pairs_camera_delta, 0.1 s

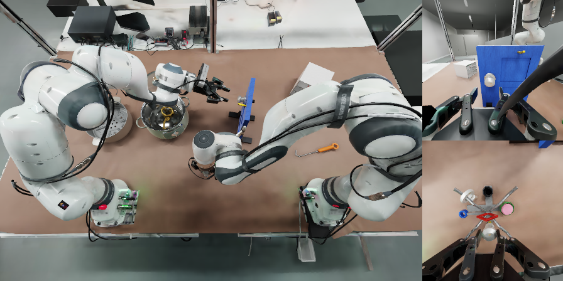R -24 160 863, -1 47 88, 98 18 -8, 38. L 82 -229 863, 94 28 19, -20 92 -34, 56. Camera 935, -1 -35 -94

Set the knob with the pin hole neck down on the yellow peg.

R: position x=+0 y=-1 z=+1 rotation rx=+0.1 ry=-0.3 rz=-0.1 grip=-38 | L: position x=+0 y=+0 z=+0 grip=+1
